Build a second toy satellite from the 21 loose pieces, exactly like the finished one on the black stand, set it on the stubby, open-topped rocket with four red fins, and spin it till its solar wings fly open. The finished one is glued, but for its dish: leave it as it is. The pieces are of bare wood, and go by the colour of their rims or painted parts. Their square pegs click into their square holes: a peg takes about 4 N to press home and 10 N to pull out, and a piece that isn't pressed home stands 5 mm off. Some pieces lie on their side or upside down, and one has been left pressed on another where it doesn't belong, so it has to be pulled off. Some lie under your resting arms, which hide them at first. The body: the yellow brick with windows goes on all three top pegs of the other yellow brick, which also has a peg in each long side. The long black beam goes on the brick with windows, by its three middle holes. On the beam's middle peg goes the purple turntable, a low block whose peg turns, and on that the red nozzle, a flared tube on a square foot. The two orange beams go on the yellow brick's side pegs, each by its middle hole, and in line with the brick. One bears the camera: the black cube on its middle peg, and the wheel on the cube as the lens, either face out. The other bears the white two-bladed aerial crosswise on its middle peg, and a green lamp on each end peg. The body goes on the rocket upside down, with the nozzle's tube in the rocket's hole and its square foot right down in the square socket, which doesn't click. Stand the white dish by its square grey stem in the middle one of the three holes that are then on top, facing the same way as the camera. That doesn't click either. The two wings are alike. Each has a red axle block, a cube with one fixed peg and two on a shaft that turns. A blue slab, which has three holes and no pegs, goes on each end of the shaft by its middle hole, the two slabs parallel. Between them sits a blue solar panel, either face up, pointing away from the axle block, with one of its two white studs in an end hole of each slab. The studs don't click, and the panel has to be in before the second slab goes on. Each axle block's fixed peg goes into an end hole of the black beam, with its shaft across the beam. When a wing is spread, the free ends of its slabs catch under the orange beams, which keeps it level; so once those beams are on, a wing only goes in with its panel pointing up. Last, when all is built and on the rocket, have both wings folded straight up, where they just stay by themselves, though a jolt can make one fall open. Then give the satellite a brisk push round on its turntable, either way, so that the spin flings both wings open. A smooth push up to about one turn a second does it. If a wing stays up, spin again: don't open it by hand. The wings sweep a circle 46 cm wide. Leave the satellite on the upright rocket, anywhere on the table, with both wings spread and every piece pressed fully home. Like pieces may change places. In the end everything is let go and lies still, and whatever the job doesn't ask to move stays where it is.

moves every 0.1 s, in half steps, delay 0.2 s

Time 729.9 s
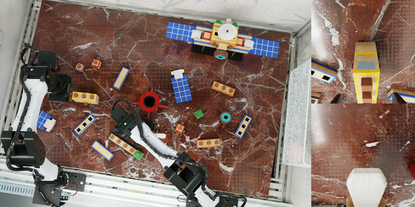C580 R496833279528596498512499599031 L418819318525597496511501599047

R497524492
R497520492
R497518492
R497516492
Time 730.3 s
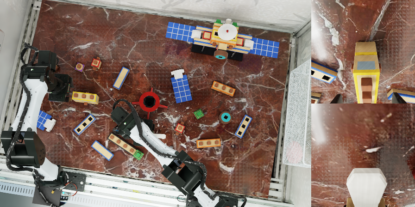C580 R496834279527596498513498599031 L418819318525597496511501599047

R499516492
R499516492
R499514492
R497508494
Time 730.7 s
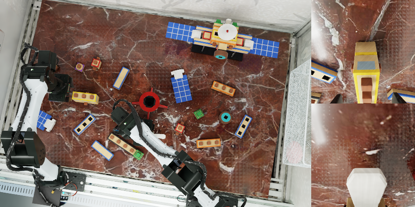C580 R496835278527596498513499599031 L418819318525597496511501599047

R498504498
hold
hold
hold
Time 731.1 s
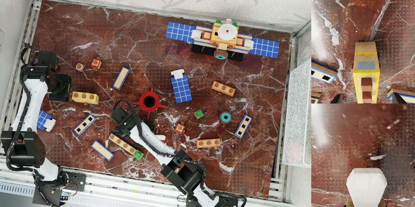C580 R495836278526596496514500599031 L418819318525597496511501599047

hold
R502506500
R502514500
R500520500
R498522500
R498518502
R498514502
